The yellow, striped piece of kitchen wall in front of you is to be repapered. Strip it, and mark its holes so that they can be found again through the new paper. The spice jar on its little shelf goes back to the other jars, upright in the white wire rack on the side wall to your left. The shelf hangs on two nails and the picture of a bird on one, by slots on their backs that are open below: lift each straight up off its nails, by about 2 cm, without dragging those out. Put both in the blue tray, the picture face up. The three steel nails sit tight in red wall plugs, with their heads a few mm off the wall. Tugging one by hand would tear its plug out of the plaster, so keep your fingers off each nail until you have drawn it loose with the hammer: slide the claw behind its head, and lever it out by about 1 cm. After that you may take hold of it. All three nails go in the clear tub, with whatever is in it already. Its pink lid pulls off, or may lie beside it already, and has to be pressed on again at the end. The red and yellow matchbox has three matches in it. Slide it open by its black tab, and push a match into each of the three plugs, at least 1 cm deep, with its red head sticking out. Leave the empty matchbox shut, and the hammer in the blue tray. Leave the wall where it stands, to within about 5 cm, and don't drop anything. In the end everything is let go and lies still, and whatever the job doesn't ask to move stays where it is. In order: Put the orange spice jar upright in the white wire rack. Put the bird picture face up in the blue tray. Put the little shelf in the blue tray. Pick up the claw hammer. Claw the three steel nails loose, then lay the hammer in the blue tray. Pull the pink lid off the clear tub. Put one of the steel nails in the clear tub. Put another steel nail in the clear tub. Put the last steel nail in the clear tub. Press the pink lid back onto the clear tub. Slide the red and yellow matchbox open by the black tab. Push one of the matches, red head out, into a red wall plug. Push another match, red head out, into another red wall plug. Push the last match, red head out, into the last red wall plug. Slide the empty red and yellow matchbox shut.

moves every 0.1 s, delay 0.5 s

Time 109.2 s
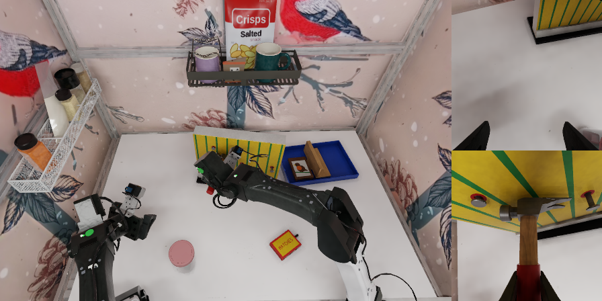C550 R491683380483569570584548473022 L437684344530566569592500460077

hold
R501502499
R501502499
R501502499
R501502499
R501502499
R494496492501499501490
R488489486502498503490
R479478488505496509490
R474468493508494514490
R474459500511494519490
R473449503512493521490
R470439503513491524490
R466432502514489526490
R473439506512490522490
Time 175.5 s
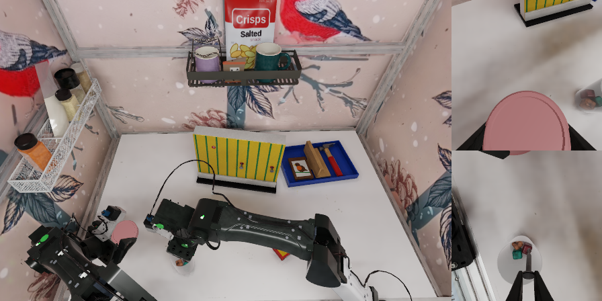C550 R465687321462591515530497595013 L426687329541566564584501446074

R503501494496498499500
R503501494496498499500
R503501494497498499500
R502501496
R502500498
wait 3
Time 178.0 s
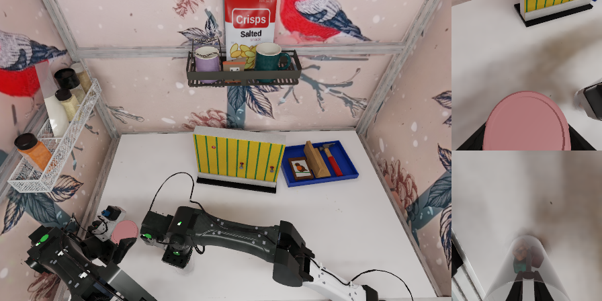C550 R463706319481598506527500596013 L426687329541566564584501446074

R501499497
R501499497
R501499497
R501499497
R501499497
R501499497
R501499497
R500499498
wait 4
R499498500500500501505
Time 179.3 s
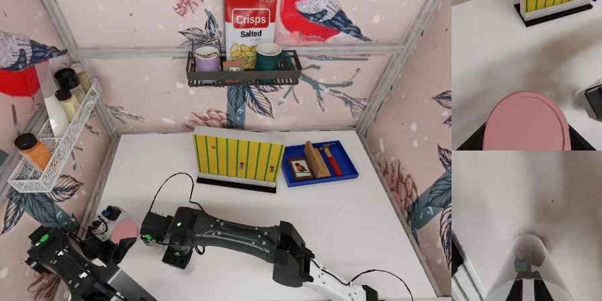C550 R464706318482598505527500596013 L426687329541566564584501446074

R499498500500500501505
hold
hold
hold
hold
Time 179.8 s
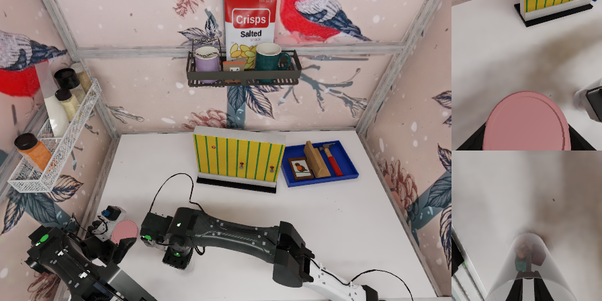C550 R464706318482598505527500596014 L426687329541566564584501446074

R500484500501500503500
R501470500502500505500
R502453500503500511500
R504437499505500516500
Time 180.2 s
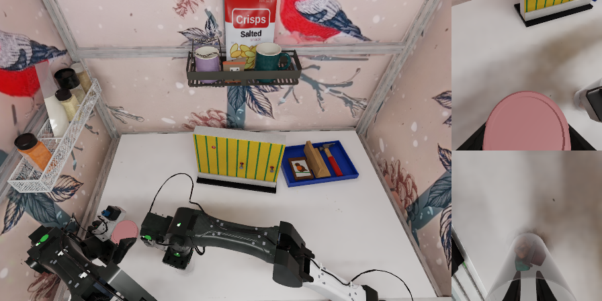C550 R464706318482598505527500596017 L426687329541566564584501446074

R509437508510506521500
R508443519515511525500
R515463537521522524533
R518477554527531524533
R521485567530538523518
R524483573532541524500
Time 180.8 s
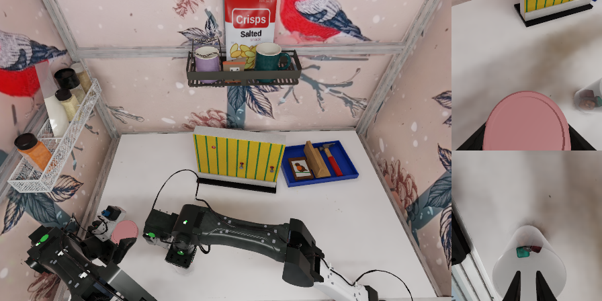C550 R467698317477597506527500596017 L426687329541566564584501446074

R525476578534544526500
R529471577535544527500
R531468575536545528500
R535467574536545528500
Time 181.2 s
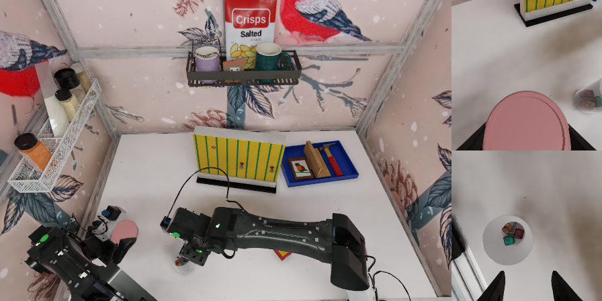C550 R476691322464590526542491590050 L426687329541566564584501446074

R538467572536545527500
R542468570536546527500
R544474568535545525500
R547486565533544522500
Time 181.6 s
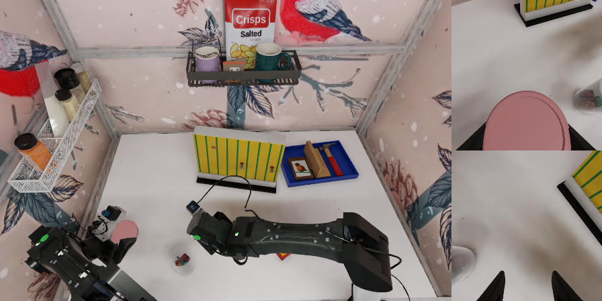C550 R487694340468573561573478564050 L426687329541566564584501446074

R544499563526535516500
R539505560520526513500
R529503549514516509500
R520500538510509506500
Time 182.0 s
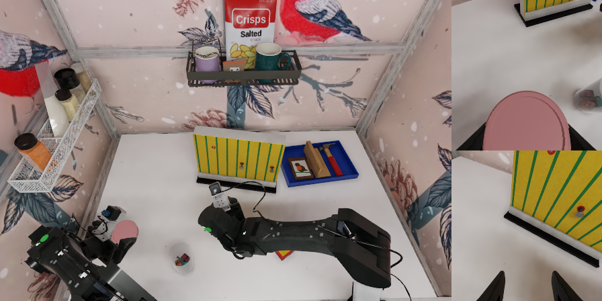C550 R497688360486544588595483524050 L426687329541566564584501446074

R512494529507505504500
R506493524506503503500
R504494524504502503500
R504496525503501502500
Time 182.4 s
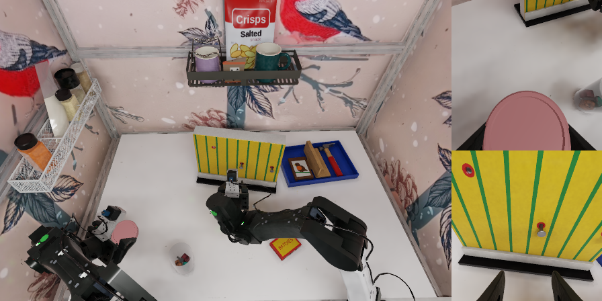C550 R508692380510525596599494491050 L426687329541566564584501446074

R505498519
R504499512
R501499507
R500500504
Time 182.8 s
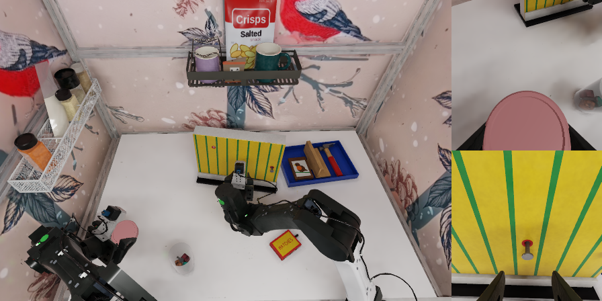C550 R513692388514520597599498486050 L426687329541566564584501446074

R500500504
R500500504
R500500504
R500500504
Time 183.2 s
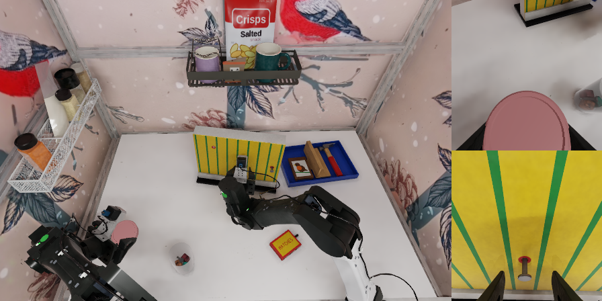C550 R514691393514520597599499486050 L426687329541566564584501446074

R501500504
R501500504
R501500504
R500500504
R501500504
R501499504
R501498503
R501498503
R501498503
R501498503
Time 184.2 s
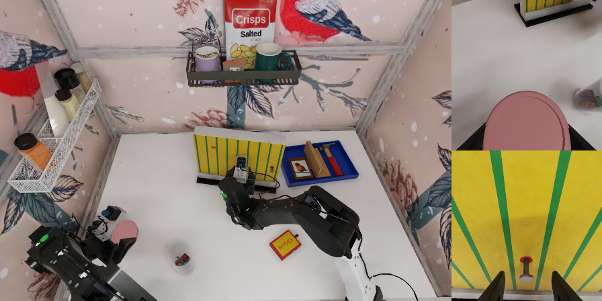C550 R514692393514520597599499486050 L426687329541566564584501446074

R501498503
R502498503
R503499502
R503500501
R503500501
R503500501
R503500501
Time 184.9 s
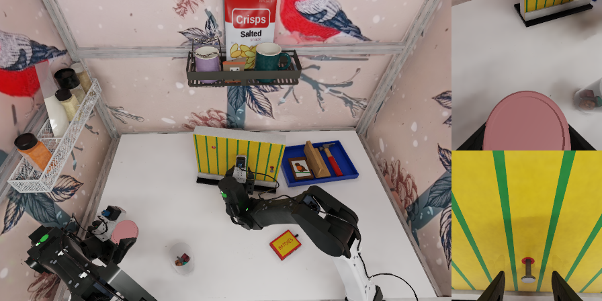C550 R513692394514519597599499486050 L426687329541566564584501446074

R503500500500502499461
R503500500500502499461
R503500501500502499478
R504501501
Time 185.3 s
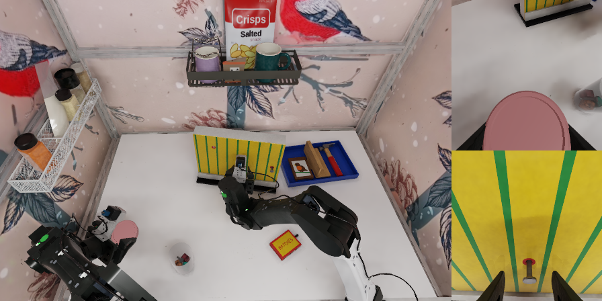C550 R513691394514519597599500486050 L426687329541566564584501446074

R504501501
R504501501
R503501497500503499500
R502501494501504499500
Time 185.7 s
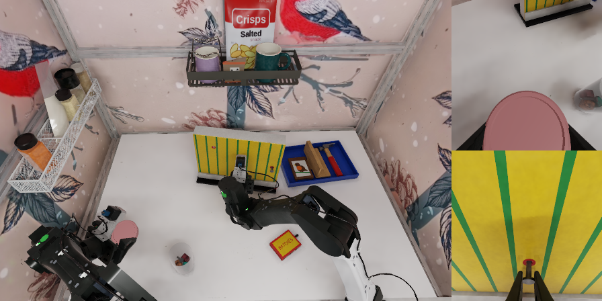C550 R513691394514519597599500486013 L426687329541566564584501446074

R502501491501505499500
R502501488501506499500
R502501485501506499500
R502501483501507499500
R503501485501507500500
R503501485501506500500
R499493486502504502500
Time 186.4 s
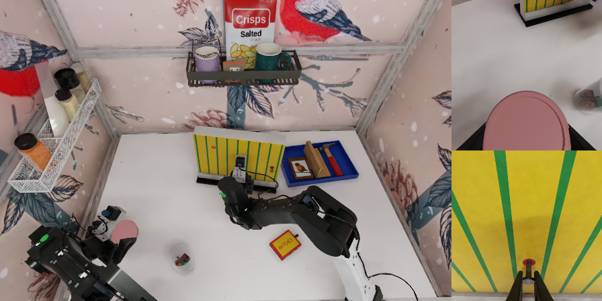C550 R513691394515518597599500485013 L426687329541566564584501446074

R496485487503501503500
R493480475501499502500
R491475463499497501500
R482474451491486496500
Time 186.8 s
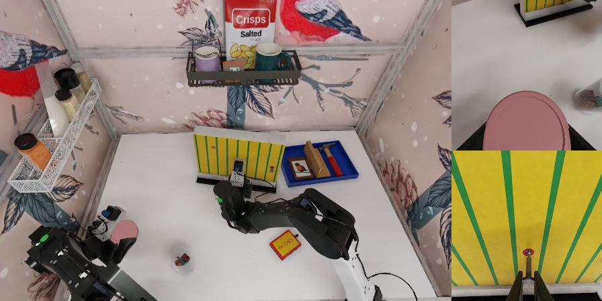C550 R513691390519517597598499481013 L426687329541566564584501446074

R475476444484476492500
R470484444477468487500
R467495445473463483500
R465505443470461480495
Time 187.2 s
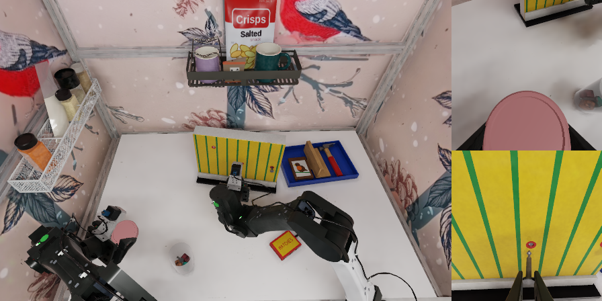C550 R510690385519516597598499481013 L426687329541566564584501446074

R462507442469459478490
R462503439469457478490
R464500436469456479490
R467498433468456479490
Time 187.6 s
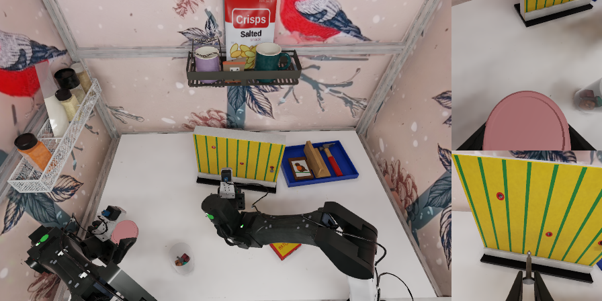C550 R500681370497527596600492505013 L426687329541566564584501446074

R469499431468456478490
R470507429468455477490
R474520426467454473490
R484534428471461474490
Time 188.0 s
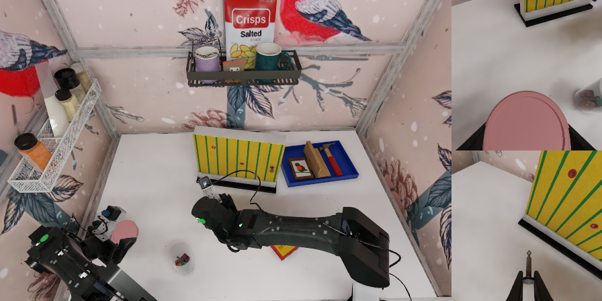C550 R486682355471554579587482545013 L426687329541566564584501446074

R491537431475468477490
R502540439482479482490
R503536450488487488490
R507524466492493493490
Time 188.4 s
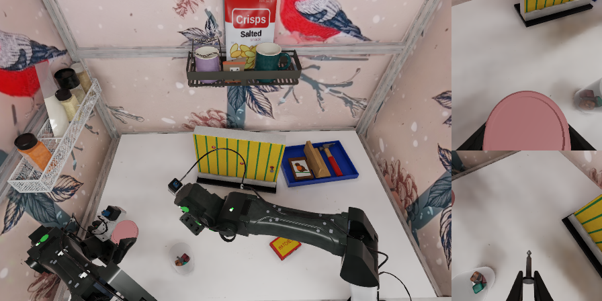C550 R471674340453575546558487580013 L426687329541566564584501446074

R507515480495496495490
R505506490496499498490
R504503493497499499490
R504503493497499499490
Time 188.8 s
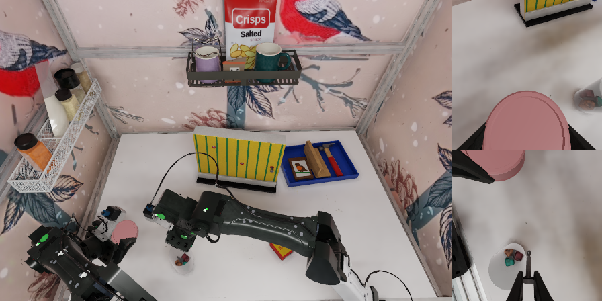C550 R463684324458589518532496595013 L426687329541566564584501446074

R505503493497499499490
R505503493497499498490
R505503493497499498490
R505502493497499499490
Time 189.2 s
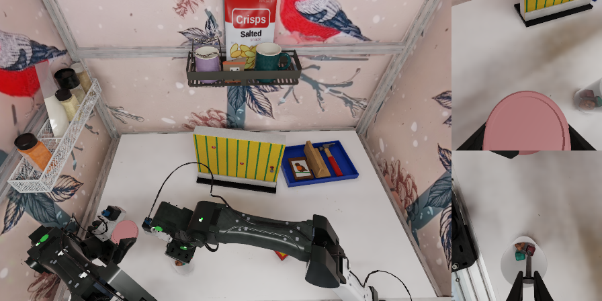C550 R464688319461591514528497596013 L426687329541566564584501446074

R505502493497499499490
R505502493497499498490
R505501493497499498490
R505501493497499499490
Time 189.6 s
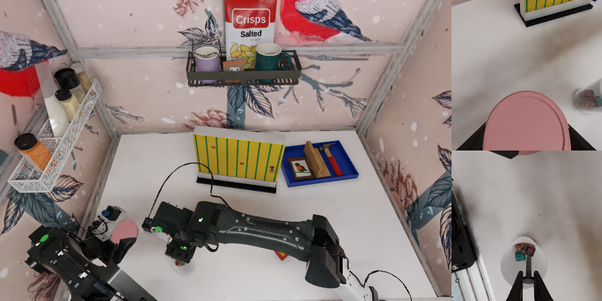C550 R464688319461591514528497596013 L426687329541566564584501446074

R505501493497499499490
R505501493497499499490
R505501493497499499490
R505501493497499498490
R504500494
R504498495
R504498496
R504498496
R504498496
R504498496
R504498496
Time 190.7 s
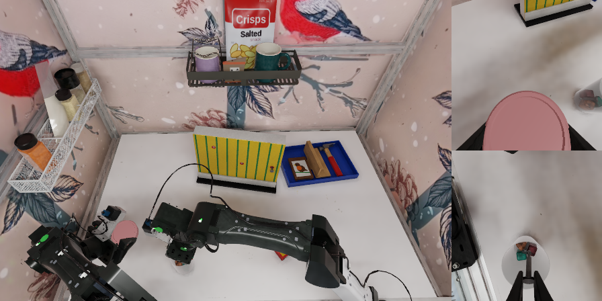C550 R464689319462592512527499596013 L426687329541566564584501446074

R503498497
R503498497
R502497497
R502497498
R501507498498500496490
R500516498497500492490
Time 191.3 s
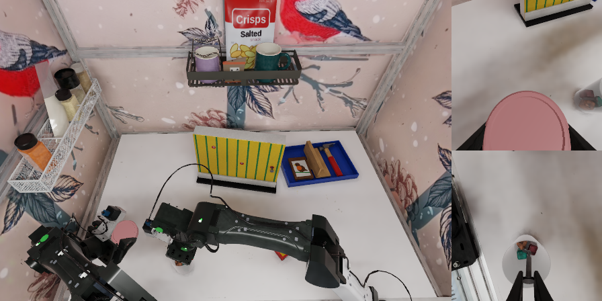C550 R464689318462592512527499596013 L426687329541566564584501446074

R498525498496500490490
R501534498496500487490
R505536497495500486490
R505531497496500488490
R504527498496500489490
R504526498497500490490
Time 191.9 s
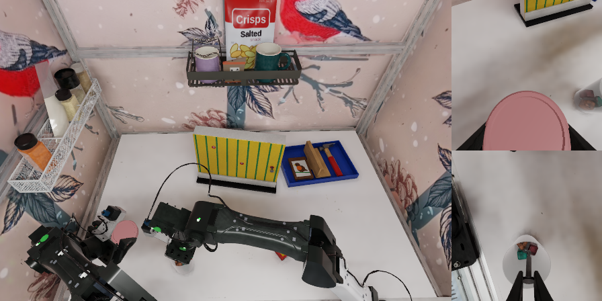C550 R463690318464593511527499596013 L426687329541566564584501446074

R504519498497500492490
R507514497498500493490
R507507498498500495490
R505503498499501497490
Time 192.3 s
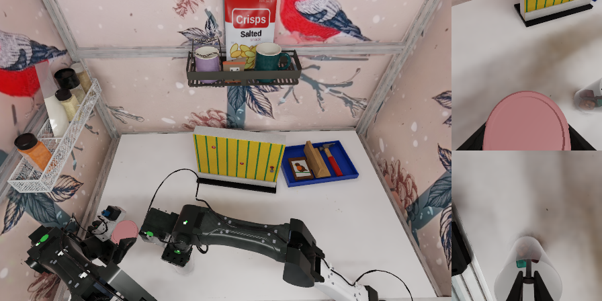C550 R462700318474596508527499596013 L426687329541566564584501446074

R504504498
R504505498499500497490
R504505498499500497490
R504505498499500497490
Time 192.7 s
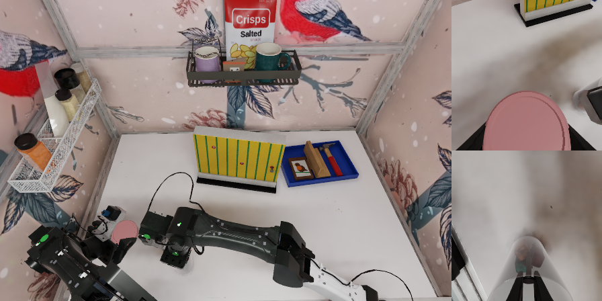C550 R462705318479598507527499596013 L426687329541566564584501446074

R504505498
R504505498
R504505499
R504505499
R504505498
R504505498
R504505499
R504505499
R504505499
R504505499
R504505499
R504505498
R503504499
R503504499
R502504499
R502504499
R502504499
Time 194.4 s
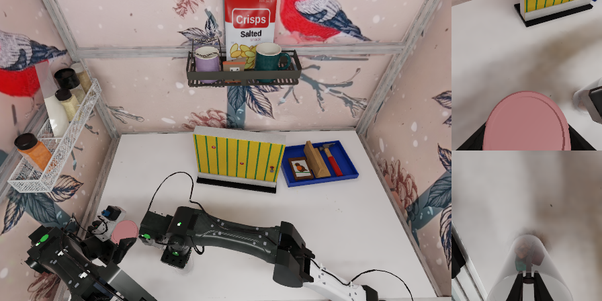C550 R462704318480598506527499596013 L426687329541566564584501446074

R502503499499501499514
R502503499499501499506
R502503499
R502503499
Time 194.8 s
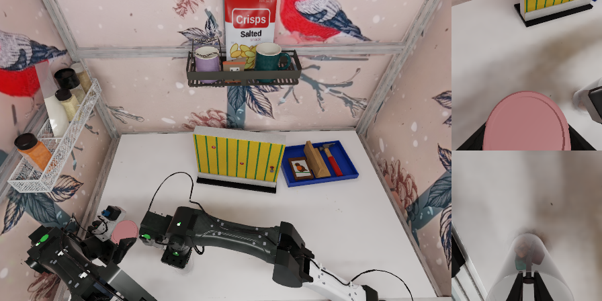C550 R463705318480598506527499596013 L426687329541566564584501446074

R502504499
R502504499
R502503499
R502488499500500501500
R503474499501500503500
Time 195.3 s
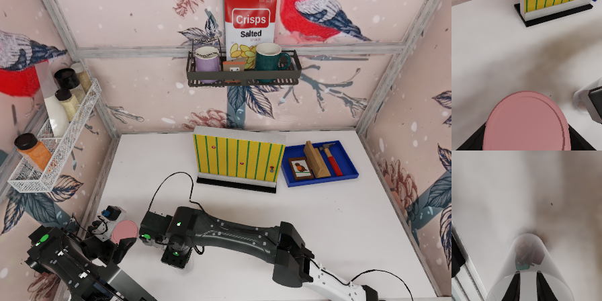C550 R463705318480598506527499596018 L426687329541566564584501446074

R504457499503500509500
R504439499505501516500
R513433508510506522500
R516433518515511527500
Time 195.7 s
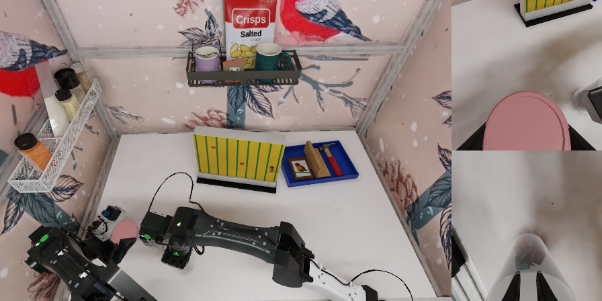C550 R463705318481598506527500596018 L426687329541566564584501446074

R525451533521520527532
R529466547525527526532
R534477556528533524518
R537477562530536524500
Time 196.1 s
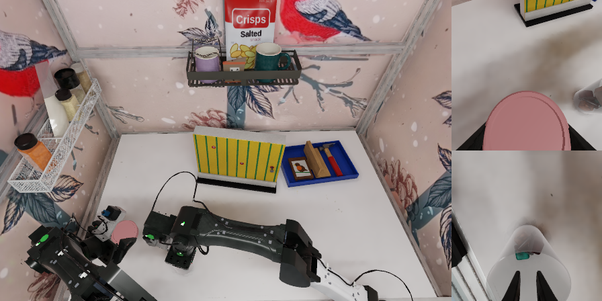C550 R467701317479598506527500596018 L426687329541566564584501446074

R538472563531537526500
R540467563532538527500
R542464562532538527500
R545465562533538526500
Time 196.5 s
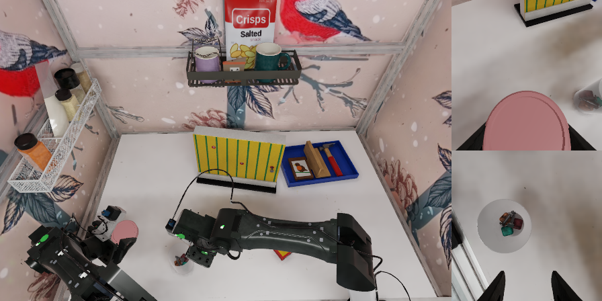C550 R481692321467591524541491591050 L426687329541566564584501446074

R549466560533538525500
R552466558533539525500
R554465556533539525500
R555463554534538526500
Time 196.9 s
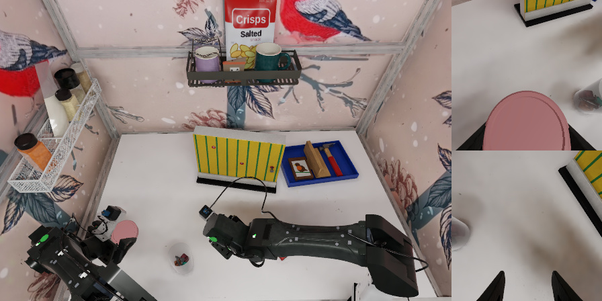C550 R497694336468577555569479569050 L426687329541566564584501446074

R557465553533537525500
R557469552532537524500
R547483554526529519500
R538494554520520514500
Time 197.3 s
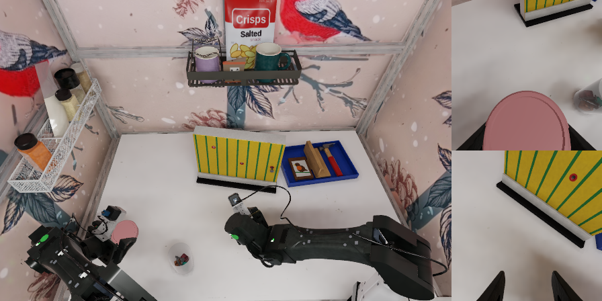C550 R514695351482556581590476537050 L426687329541566564584501446074

R525494545515512510500
R515490536512506508500
R505484529510501507500
R499481526508499506500
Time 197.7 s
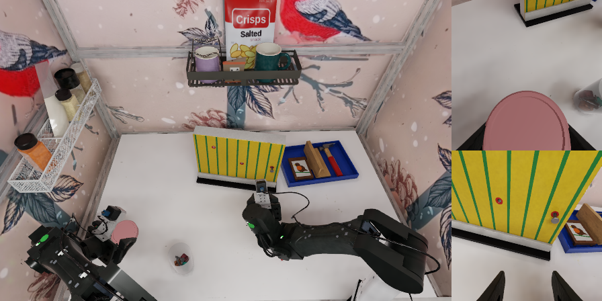C550 R531692368505532595599488499050 L426687329541566564584501446074

R500482525507499505500
R502485525505500504500
R501488518504500503500
R499489511504500502500
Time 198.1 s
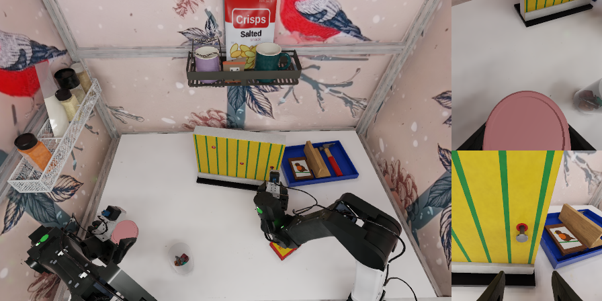C550 R541696381518524596598494483050 L426687329541566564584501446074

R498490505504500502500
R498491504504500502500
R498490504504500502500
R499490503504500502500
